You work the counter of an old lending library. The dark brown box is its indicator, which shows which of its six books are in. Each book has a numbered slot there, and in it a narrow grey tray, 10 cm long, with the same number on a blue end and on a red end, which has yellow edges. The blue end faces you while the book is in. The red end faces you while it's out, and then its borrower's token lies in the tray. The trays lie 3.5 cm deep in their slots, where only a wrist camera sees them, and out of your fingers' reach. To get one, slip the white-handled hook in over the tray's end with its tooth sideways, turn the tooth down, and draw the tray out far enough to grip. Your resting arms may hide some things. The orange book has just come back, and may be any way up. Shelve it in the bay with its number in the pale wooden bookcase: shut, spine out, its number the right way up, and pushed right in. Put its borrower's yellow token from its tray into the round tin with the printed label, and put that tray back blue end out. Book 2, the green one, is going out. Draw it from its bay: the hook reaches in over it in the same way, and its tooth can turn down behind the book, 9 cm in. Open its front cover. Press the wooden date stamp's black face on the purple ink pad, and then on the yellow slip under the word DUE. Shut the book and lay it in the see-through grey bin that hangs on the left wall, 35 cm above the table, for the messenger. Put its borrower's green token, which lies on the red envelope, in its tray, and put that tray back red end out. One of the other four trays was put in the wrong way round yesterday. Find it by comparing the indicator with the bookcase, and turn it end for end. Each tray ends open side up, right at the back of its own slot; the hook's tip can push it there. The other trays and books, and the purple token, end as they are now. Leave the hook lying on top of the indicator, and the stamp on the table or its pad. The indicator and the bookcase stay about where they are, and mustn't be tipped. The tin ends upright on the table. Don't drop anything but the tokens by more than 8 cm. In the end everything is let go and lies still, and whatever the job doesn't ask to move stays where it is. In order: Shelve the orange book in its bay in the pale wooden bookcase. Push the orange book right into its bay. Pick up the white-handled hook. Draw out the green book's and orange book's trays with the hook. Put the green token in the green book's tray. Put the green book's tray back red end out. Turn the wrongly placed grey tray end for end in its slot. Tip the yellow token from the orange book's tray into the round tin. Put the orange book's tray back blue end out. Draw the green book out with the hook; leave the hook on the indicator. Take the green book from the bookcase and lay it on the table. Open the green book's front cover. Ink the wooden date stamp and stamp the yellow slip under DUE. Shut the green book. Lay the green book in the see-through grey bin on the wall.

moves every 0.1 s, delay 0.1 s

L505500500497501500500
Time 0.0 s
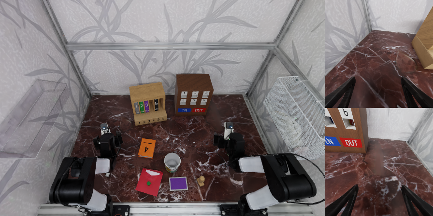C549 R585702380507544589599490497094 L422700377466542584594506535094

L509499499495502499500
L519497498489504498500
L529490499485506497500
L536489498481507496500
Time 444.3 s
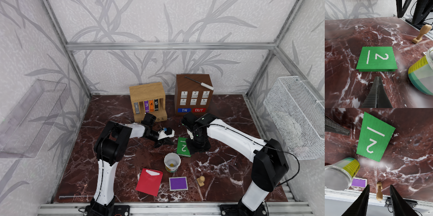C549 R539691344498600499597502525044 L514710367587546484482500402000

R509482467503482501500 L503509500501499503500
R510482464503481501500 L502508500501499503500
R511482462503481501500 L502507500501499503500
R512484463502482500500 L502508499501499503500
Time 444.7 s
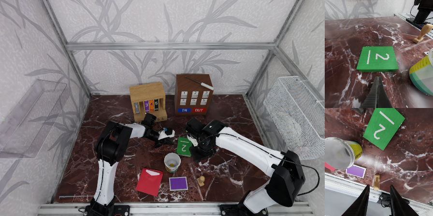C549 R541687333496600502590503544044 L514711367587546484482500402000

R512486464502482500500 L502508499501499503500
R512489467501484499500 L502508499500499503500
R511493471501486499500 L502507499500499503500
R509501479500490498500 L502507500501499503500
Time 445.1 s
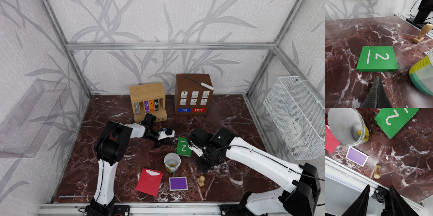C549 R544683322495600502581502559044 L514711367587546484482500402000

R507509486499493498500 L502507500501499503500
R505513490499495497500 L502507500501499503500
R502508494500497499500 L502507500501499503500
R499505498 L502507499501499503500
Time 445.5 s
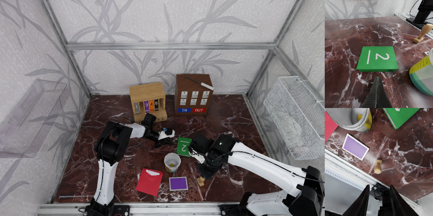C549 R546687318499600500578501563044 L514711367587546484482500402000

R498505501501499501500 L502506499500499503500
R498507501 L502505499
R498507501 L501503500
R498508501500499500500 L501503500
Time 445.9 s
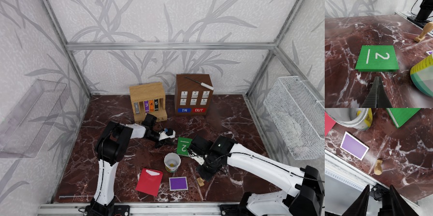C549 R546689318499600500577501564044 L515712367587548485483500401000

R498506501 L501503500
R498505501 L501503500
R498504501 L501502500
R499503500 L501502500
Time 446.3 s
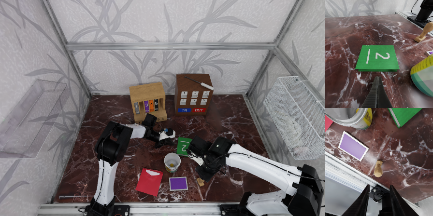C549 R546691318499600499577501564044 L515712367586548485483499401000

R499502500 L501502500
L501502500
hold
hold
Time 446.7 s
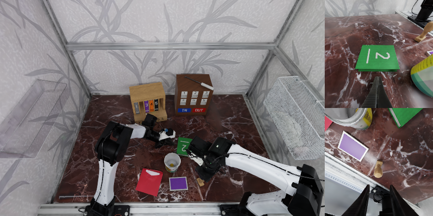C549 R546691318499600499577501564044 L515712367586548485483499401000

hold
hold
hold
hold
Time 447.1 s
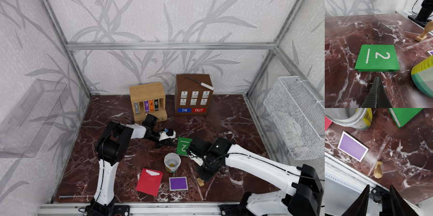C549 R546692318499600500577501564044 L515713367586549485483499401000

L501501500
L503503500
L506506500
L508508500
L508507501
L506505502
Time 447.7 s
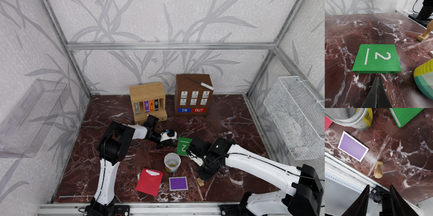C549 R546692318499600500577501564044 L517715367586549484483499402000

L503501503
L502499503
L501498503
L501498502
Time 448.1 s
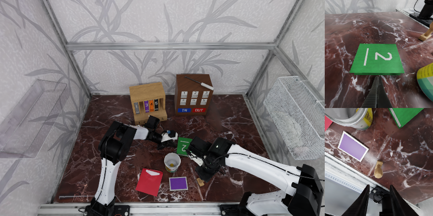C549 R546692318499600500577501564044 L518716367586549485483499401000

L501499502
L501499502
L502499501
L504498501
L507497500
L510496500
L509492500
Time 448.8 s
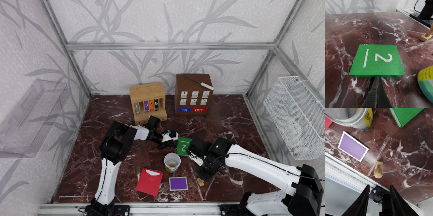C549 R546692318499600500577501564044 L519716366586549484483499401000

L508489502
L506484503
L505479504
L505475504
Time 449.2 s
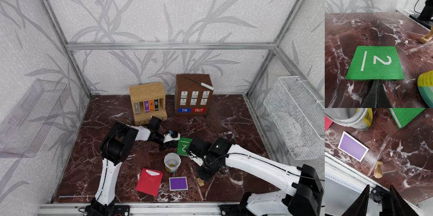C549 R546691318499600500577501564044 L521716365585549484483497402000

L505472504503501499500
L504472505504501498500
L504471505505501498500
L503474504505500497500
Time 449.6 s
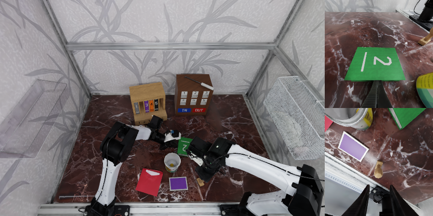C549 R546691318499600500577501564044 L521715365585550483483495402000

L503476504505500497500
L503477505505500497500
L503478504505500497500
L506475504505500497500
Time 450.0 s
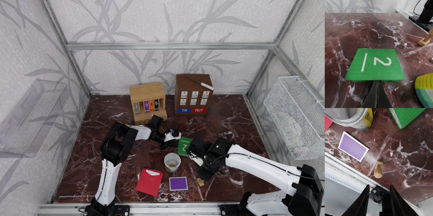C549 R546691318499600500577501564044 L521714365585550483483495402000

L509472503505501497500
L516465502505501497500
L521458502505500497500
L526455502505500497500
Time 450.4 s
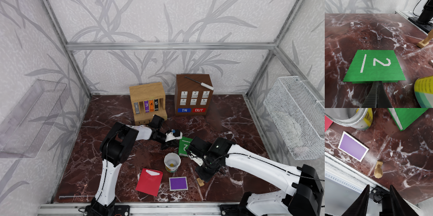C549 R546691318499600500577501564044 L525712364585550482482495402000

L528454502505499497500
L530459502504499498500
L530465501504499498500
L531472501504498498500
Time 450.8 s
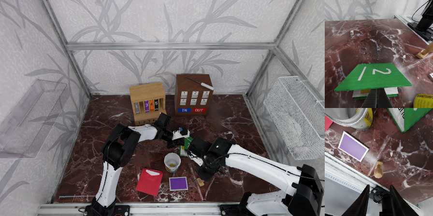C549 R546691318499600500577501564044 L534705363585550482481497402000

L532478501503498498500
L531486502503498497500
L532493504503498497500
L519498507503498498500
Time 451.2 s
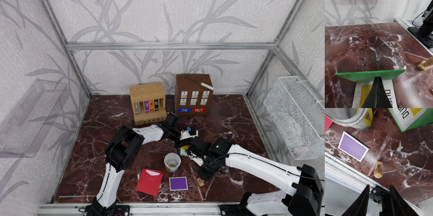C549 R546691318499600500577501564044 L542702361585550482481498402000

L506499508502498499500
L486490512503498499500
L471483514504498500500
L469482513503498500500
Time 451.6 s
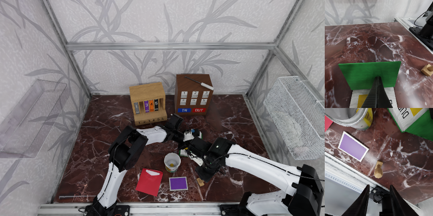C549 R546691318499600500577501564044 L544704361584550482481497402000

L462480511504499501540
L463476508505501501540
L462477505505503502536
L471479503504503500511
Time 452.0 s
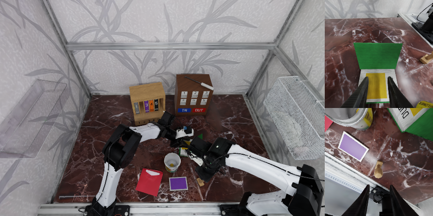C549 R546691318499600500577501564044 L532704365582555485485496401044

L475482501504503500506
L479482499504503500500
L480480500504503499500
L480479501504502499500
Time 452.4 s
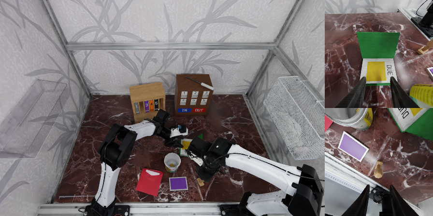C549 R546691318499600500577501564044 L526704366580558485484496401050

L483480501504502499500
L485480501504502499500
L488480500504502498500
L489480502504501498500
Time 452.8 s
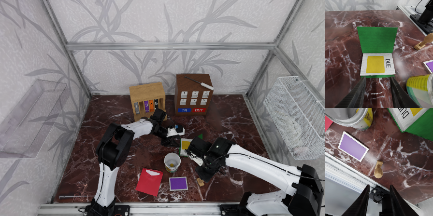C549 R546691318499600500577501564044 L522705366579560484483495402050

L489479503504501498500
L488479503504501498500
L491479503504501498500
L493478503504501497500
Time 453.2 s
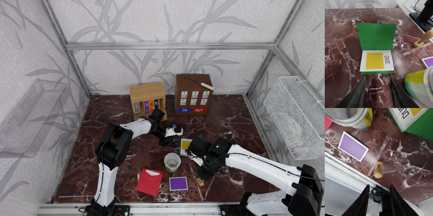C549 R546691318499600500577501564044 L519705366578561483483495402050

L496478503505501497500
L497477504505501496500
L497477504505501496500
L497477504505500496500
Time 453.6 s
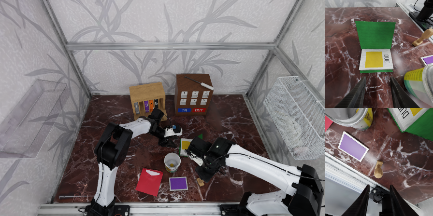C549 R546691318499600500577501564044 L519705366577561483483495402050

L498477504505500496500
L498477504505500496500
L498478504504500496500
L498479504504500497500
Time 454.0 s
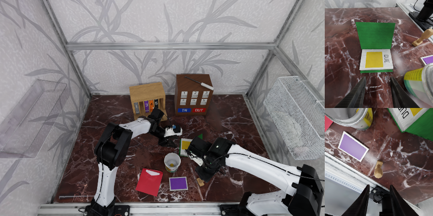C549 R546691318499600500577501564044 L519705366578561483482495402050

L497479504504500497500
L498479504504500497500
L498479504504500497500
L498479504504500497500
L498479504504500497500
L498479504504500496500
L498480504504500497500
L499485503503501497500
L499491502502501498500
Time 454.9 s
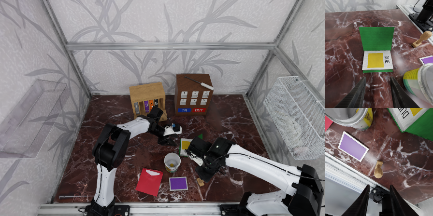C549 R546691318499600500577501564044 L518701367578560485483497401050

L500493501
L500493502
L500493502
L500493502
L500493502
L500493502
R500503500 L500493502
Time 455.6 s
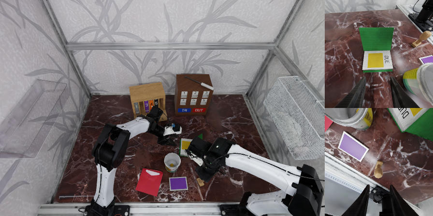C549 R546691318499600500577501564044 L518701367578560485483498402050

R499506500500499499500 L501494501
R499514500500497499500 L501495500
R497520501500495500500 L501496499
R496518502500496500500 L501498499
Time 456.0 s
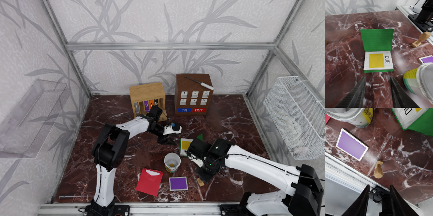C549 R546694317500600499575501566044 L518700367579560485482499402050

R494517504501496501500 L501498499
R493516505501496501500
R494518504501496501500
R495516503501496500500
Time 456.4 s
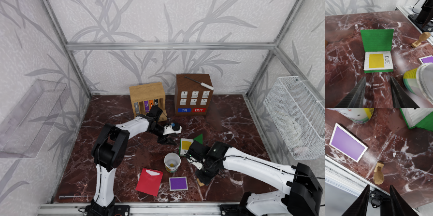C549 R546699317501600498573501568044 L518700367579560485482499402050

R494514503501497501500
R494512504501497501500
R495512504
R496512503500497500500
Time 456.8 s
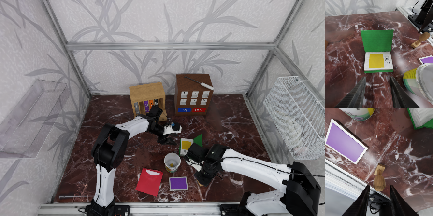C549 R546702317500600499571501570044 L518699367579559485482500402050

R496510503
R496508503
R496506503
R497505502
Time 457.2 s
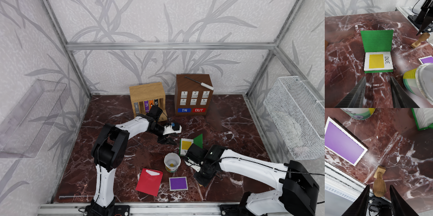C549 R545704317500600499570501571044 L518699367579559485482499402050

R498505501
R498505501
R498504501
R498504502
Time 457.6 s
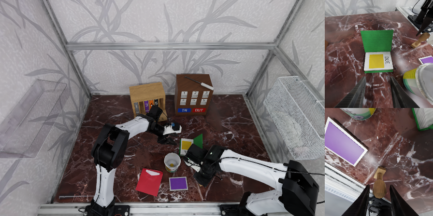C549 R545704317500600499570501571044 L518699367579559485482500402050

R498504501
R498504501
R498504501
R498504501
R498504501
R499503501
R499502501
hold
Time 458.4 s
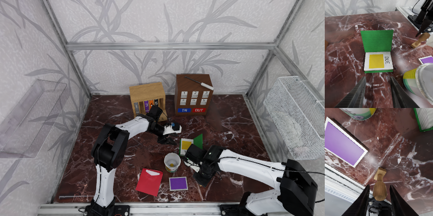C549 R545705317500600499570501572044 L518699367579559485482500402050

hold
R500500501500499500460
R500500500500499500460
R500500500500500500474
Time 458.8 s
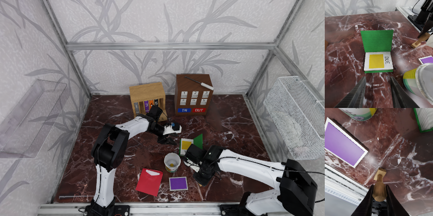C549 R545705318500600499569501572026 L518699367579559485482500402050

R501500500500500500474
R500500500500500500474
R500495500 L498498501499498502540
R501490500 L497494502498496503540
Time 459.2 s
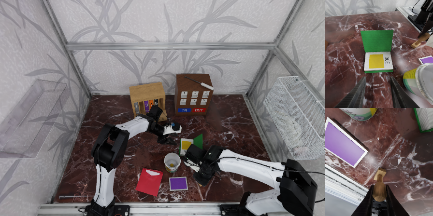C549 R545705318500600499569501572026 L518699367579559485482499402068

R501478500 L494486503495491507525
R500466500 L491480505493486511505
R499461502 L488474506492481515500
R500463500 L484473506491478517500
